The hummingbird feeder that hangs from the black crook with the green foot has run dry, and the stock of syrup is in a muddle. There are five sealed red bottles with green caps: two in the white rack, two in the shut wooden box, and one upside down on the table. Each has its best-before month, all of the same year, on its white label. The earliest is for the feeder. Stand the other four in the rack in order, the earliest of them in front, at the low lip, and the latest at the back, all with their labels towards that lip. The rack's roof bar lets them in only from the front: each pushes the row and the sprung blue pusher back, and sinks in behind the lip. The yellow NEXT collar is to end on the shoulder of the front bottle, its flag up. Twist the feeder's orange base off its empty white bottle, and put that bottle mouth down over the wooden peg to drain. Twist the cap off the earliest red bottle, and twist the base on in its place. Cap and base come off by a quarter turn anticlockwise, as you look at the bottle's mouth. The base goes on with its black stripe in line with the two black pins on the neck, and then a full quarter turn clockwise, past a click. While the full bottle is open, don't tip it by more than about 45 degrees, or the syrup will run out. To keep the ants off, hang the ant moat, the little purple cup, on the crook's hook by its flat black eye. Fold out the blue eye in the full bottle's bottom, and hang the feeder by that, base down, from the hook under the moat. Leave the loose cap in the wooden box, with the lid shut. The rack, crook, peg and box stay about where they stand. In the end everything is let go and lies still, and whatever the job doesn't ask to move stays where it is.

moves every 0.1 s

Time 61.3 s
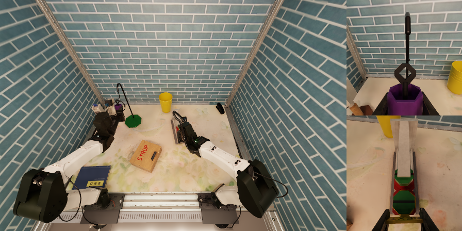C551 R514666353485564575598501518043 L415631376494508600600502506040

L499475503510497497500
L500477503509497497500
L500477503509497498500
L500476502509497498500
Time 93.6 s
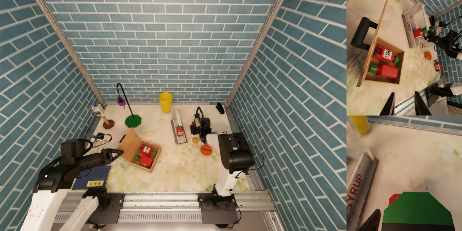C551 R539689382479558579597501526068 L435645308563557553572431489027

L509502499510474504500
L507503504510473502500
L504502508511471501500
L502500512513470499500
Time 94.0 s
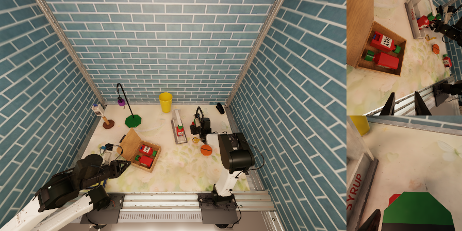C551 R539689382479558579597501526068 L444652298556562554579439489027

L506501510513472497500
L504497513512474495500
L508499510511476493500
L513501505510479492500
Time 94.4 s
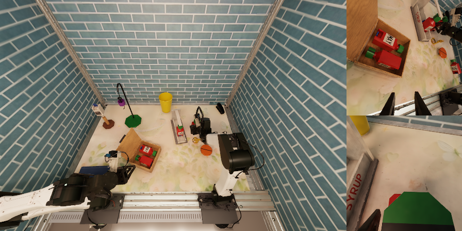C551 R539689382479558579597501526068 L448657295546562563583445494027

L520505497510484491500
L516501500509486491500
L515498501508487489500
L515494501506489488500
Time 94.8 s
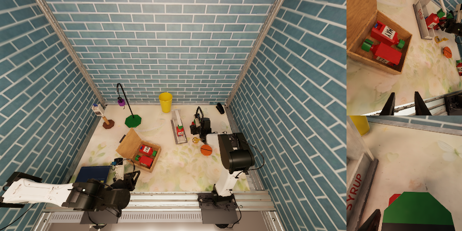C551 R539689382479558579597501526068 L454663290541562567585448497027

L517495499506491489500
L516496499505492490500
L515494500505493489500
L514491501505494489500
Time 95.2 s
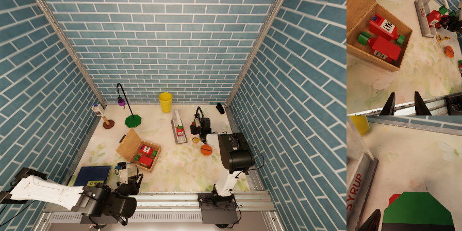C551 R539689382479558579597501526068 L458667287538562569586448499027

L513490501505495489500
L512490501505496490500
L512490501505496490500
L512489502505496491500
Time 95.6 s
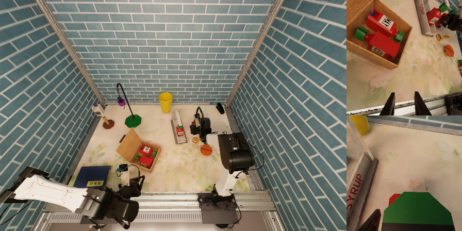C551 R539689382479558579597501526068 L459668286538562569585448500027

L511488503505497491500
L511486503504498491500
L510485504504498491500
L509484504504498491500
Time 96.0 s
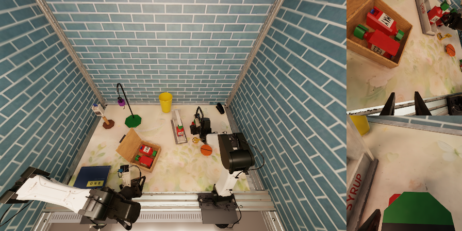C551 R539689382479558579597501526068 L460669285537562569586449500027

L508485504504498491500
L508485504504498491500
L508485504504498491500
L507486504504498492500
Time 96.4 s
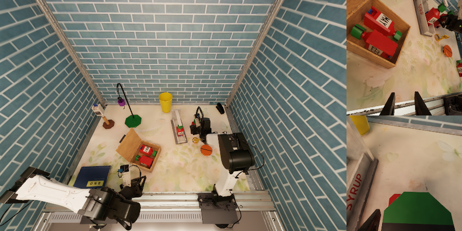C551 R539689382479558579597501526068 L461668286539560570584446500027

L505488503503498494500
L504492502502499497500
L502495501
hold
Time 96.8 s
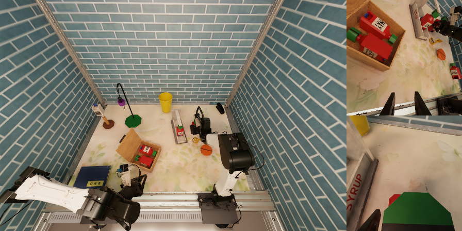C551 R539689382479558579597501526068 L462665286541557572581442500027

hold
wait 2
L495484516500502500500
L491466533
L481454542499504500500
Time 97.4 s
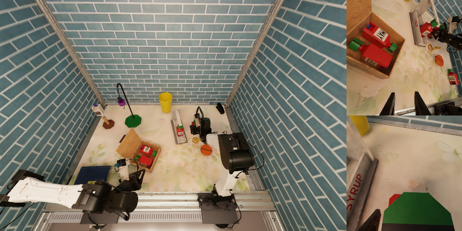C551 R539689382479558579597501526068 L459658294539555574579439503027

L476453539499509503500
L470464528499514507500
L467471522499516508500
L470481510498518508500
